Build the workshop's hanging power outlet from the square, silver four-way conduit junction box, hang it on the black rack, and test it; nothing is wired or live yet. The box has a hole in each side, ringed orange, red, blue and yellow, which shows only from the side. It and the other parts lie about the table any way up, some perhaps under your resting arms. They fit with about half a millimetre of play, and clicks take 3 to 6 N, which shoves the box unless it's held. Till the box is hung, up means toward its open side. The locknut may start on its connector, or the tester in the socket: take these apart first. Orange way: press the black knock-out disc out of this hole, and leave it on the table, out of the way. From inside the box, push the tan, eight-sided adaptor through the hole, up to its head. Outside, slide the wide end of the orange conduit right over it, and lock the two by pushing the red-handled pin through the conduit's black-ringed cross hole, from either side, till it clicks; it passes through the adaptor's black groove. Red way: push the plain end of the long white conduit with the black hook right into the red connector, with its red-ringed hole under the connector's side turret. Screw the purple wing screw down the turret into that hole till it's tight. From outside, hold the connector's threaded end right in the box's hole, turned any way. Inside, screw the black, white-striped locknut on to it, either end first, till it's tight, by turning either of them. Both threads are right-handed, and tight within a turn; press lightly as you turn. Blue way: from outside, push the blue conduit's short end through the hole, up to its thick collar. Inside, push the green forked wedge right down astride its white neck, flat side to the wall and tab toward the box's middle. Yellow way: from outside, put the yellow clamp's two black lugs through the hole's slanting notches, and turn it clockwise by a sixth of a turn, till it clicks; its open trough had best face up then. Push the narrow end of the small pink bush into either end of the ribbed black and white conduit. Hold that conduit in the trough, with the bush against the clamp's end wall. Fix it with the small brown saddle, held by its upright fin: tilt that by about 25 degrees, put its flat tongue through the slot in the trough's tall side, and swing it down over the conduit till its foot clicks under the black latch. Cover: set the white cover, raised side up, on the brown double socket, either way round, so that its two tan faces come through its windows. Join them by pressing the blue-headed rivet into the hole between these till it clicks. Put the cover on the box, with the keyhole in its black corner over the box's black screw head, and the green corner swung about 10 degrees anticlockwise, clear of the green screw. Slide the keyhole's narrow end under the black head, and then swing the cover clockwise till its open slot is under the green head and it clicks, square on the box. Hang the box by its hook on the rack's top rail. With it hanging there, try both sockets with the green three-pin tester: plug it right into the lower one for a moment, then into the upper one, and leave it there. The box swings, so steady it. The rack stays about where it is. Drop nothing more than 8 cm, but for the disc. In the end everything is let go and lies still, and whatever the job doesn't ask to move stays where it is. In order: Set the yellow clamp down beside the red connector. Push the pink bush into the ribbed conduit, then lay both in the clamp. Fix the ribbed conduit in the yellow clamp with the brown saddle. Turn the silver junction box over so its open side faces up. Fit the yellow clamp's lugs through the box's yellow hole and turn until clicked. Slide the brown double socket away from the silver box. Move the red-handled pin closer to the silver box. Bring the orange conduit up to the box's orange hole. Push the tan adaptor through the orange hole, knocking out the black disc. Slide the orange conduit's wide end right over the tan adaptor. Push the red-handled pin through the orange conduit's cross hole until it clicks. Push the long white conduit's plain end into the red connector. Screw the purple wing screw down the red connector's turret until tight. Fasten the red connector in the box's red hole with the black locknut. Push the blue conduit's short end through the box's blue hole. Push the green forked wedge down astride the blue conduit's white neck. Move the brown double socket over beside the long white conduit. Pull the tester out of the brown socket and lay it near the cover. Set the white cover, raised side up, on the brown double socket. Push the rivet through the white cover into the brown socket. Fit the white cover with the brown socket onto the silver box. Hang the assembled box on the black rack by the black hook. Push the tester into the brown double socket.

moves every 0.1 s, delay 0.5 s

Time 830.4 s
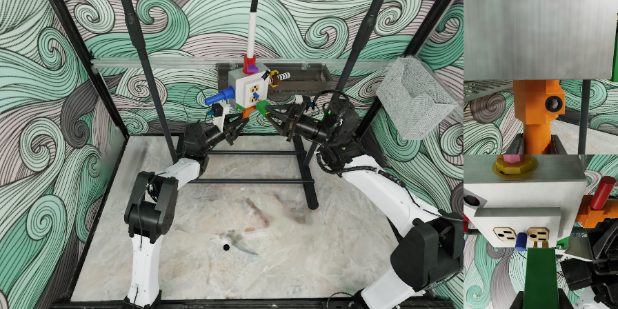C551 R526609376413498550498600500022 L516632398584474547549500413021

R496499501
R497500501
R498500501
R498500501
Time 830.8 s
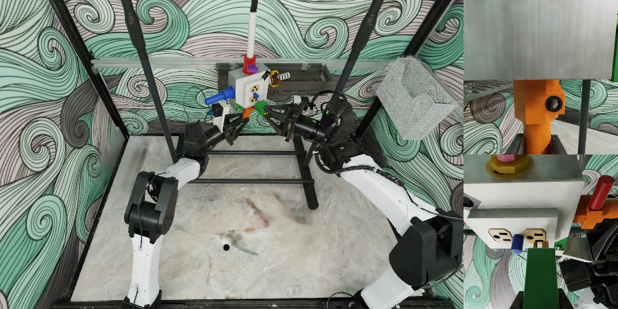C551 R526609377413498550498600499022 L516632398584474547549500413021

hold
R498500500
R498501500
R498501500
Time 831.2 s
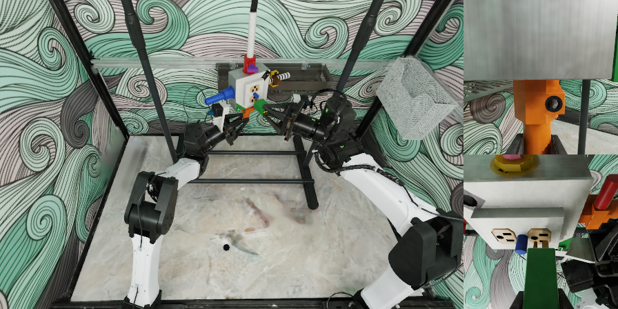C551 R525608377414499550498600499022 L516632398585474547548500412021

hold
hold
hold
hold
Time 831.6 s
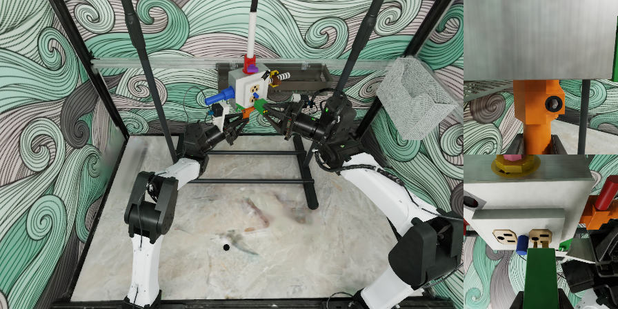C551 R525608377414499551498600499022 L516632398585474547548500412021

hold
hold
R501499500
R501499501
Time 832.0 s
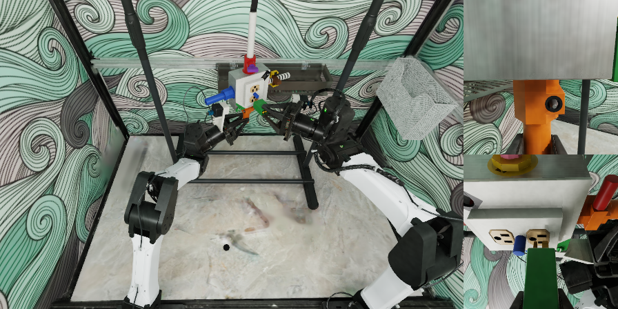C551 R524608377414500551500600499022 L516632398585474547548500412021

R502498501
R503498502
R503500502
R502502502
R501503502
R500504503
R500504504
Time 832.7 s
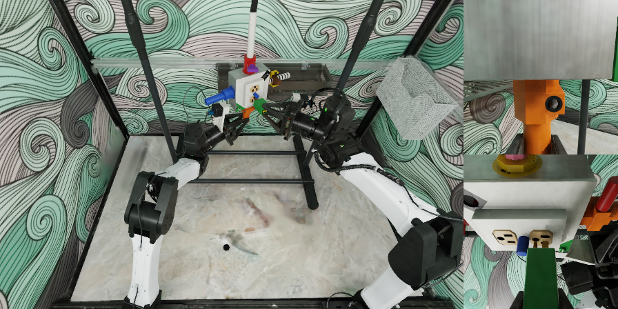C551 R524607377414500551499600500022 L516632398585474547548500412021

R499503503
R499502503
R499501503
R500501502
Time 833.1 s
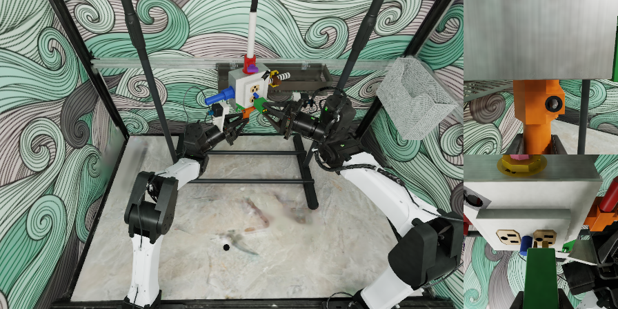C551 R524607377414499551499600500022 L516632398585474547548500412021

R500500501
hold
hold
hold
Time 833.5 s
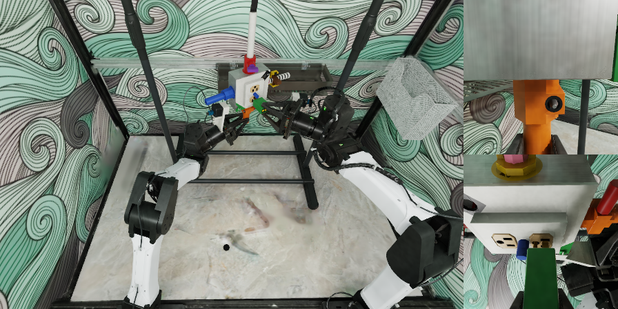C551 R524608378414500551500600499022 L516632398585474547548500412021

hold
R500501503 L501500499
R500501504 L502500499500501500490
R499501505 L502499498
R499501505500501500490 L503499498
R500502506 L504499497501502500490
R500503507 L504499496
R500503508 L504499496501503501490
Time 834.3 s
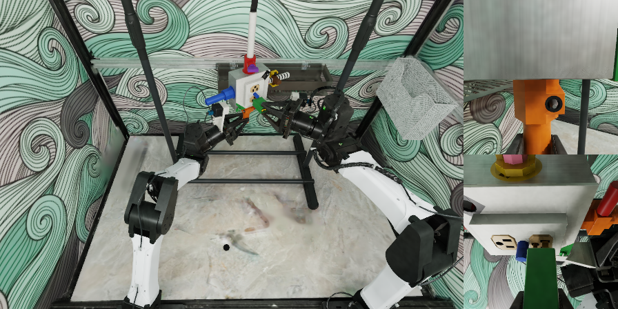C551 R524608379414500551500600499022 L516632398585474547548500412021

R500504508499503500490 L504498495501503501490
R501503507 L504498496
R502503506499503500490 L504498495
R502503506499503500490 L505498495502502501490
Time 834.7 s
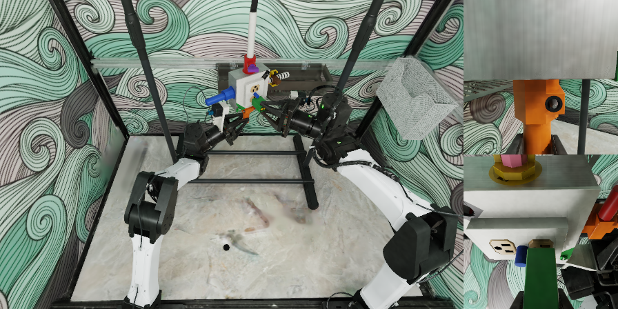C551 R523608380414500551500600500022 L516632398585474547548500412021

R502503506500503500490 L505498495502502501490
R502503506500503500490 L504498495
R502503506 L505498495502503501490
R502503506 L504498495501503501490
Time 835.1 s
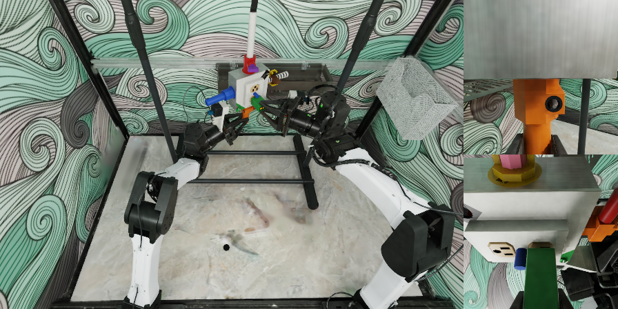C551 R523608381414500551500600500022 L515633398584474547548499413021

R503503505 L504498495
R502503505 L504498495
R502503504 L504499496
R501503503 L504498496
R502503501 L504498496
R502503501 L503498497
R502503501 L503498497
R502503501 L503498497
R501502501 L503499497
R501503501 L503498497
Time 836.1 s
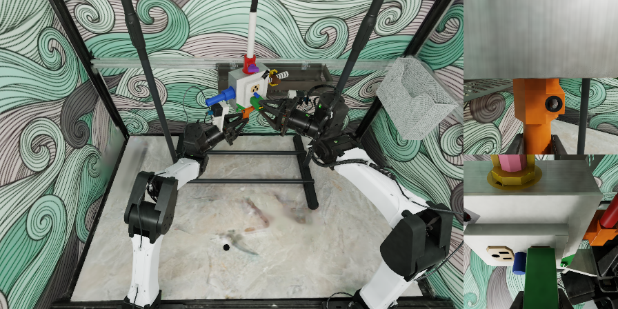C551 R522608381414499552499600500022 L516633398585475547548499412021

R501503501 L502498497
R501503501 L502499497
R501503501 L502499497
R501504503498501500490 L504498495502502500490
R501505505 L506498493502503500490
R502507507498502499490 L507498492503504500490
R502508509497503499490 L509497490503504501490
R502508509497503499490 L509497490503504501490
R502508509497503499490 L509497490503504501490
R502508509497503499490 L509497490503504501490
R502508509497503499490 L509497490503504501490
R502508509497503499490 L509497490503504501490
R502508509497503499490 L509498490503504501490
R502508509497503499490 L509497490503504501490
R502508509497503499490 L509497490503504501490
R502508509497503499490 L509497490503504501490
R502508509497503499490 L509497490503504501490
R502508509497503499490 L509497490503504501490
R502508509497503499490 L509498490503504501490
R502506506498502500490 L503498495502502500490
R502504503 L498499499502500500490
R503502500499501500490 L495499503501498500490
R503500497 L492500506500497499490
R503499496499500500490 L491500508500496499490
R504498494499499500490 L489501509500495499490
R504497492 L488501511499494499490
R505496490500498500490 L486501513499493499490
R506496488 L487501512499494499490
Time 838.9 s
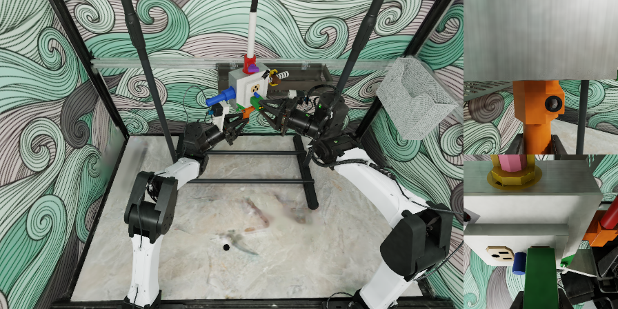C551 R522608382415499552499600501022 L516633397585475546547499412021

R508496487 L489501511499494499490
R508496486 L490501510499494498490
R508497485499499499490 L491501511499494498490
R509498485 L491501511499493498490
R510499485498499499490 L490501511498493498490
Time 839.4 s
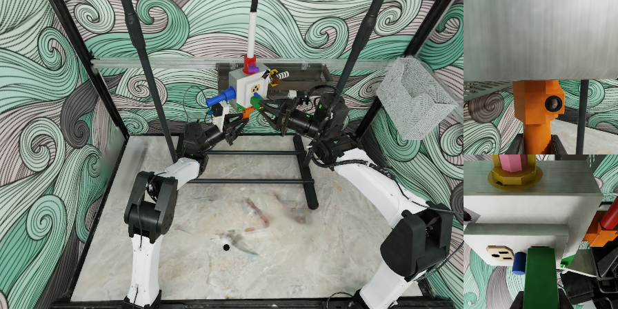C551 R523608381415499552499600501022 L516633397585475546547500412021

R510500485 L489501512498492498490
R510501485497500499490 L488501513498492498490
R510501484497499499490 L488501513499492498490
R510501484496499499490 L488501513499492498490
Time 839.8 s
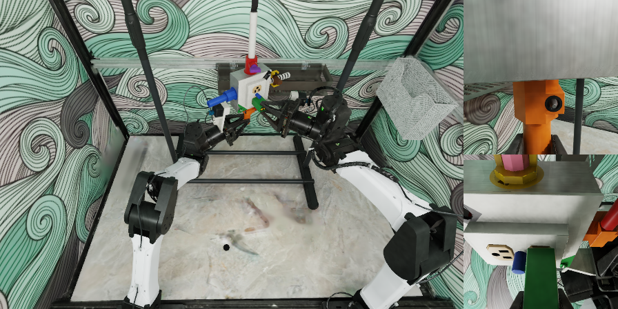C551 R524608380415498552499600502022 L517632396587475543545501410021

R510501484496499499490 L488501513499492498490
R508501486496498499490 L488501513499492498490
R507501488496498499490 L487501513499492498490
R506500490497498500490 L487501513499492498490
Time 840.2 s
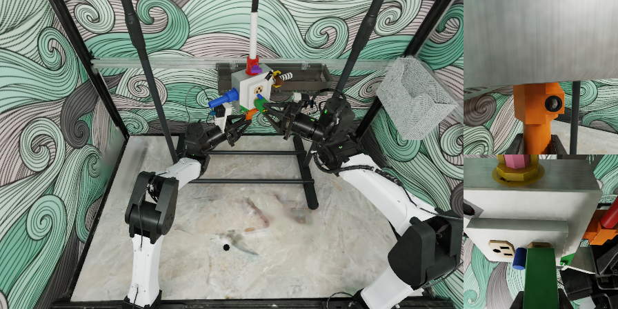C551 R525608378415497553499600503022 L518632395587475542543501410021

R501496487499497500490 L487501513499492498490
R495490483501494501490 L488501512499493498490
R494486481502493501490 L489501511499493498490
R495485482502493501490 L491501510499494498490
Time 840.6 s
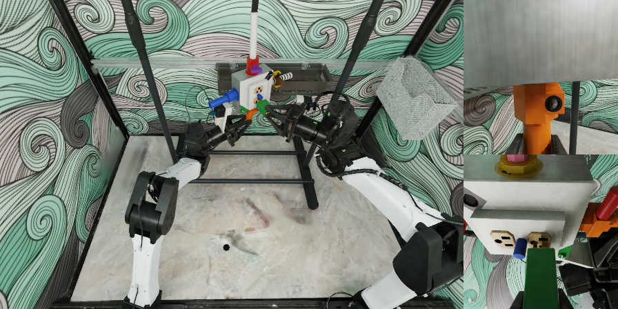C551 R527609376416499555500600502022 L518632395587475542543500410021

R496486484502494501490 L493501508499495498490
R496489488502496501490 L494501507499496499490
R496495494501497501490 L496501505499497499490
R497500498 L498501502
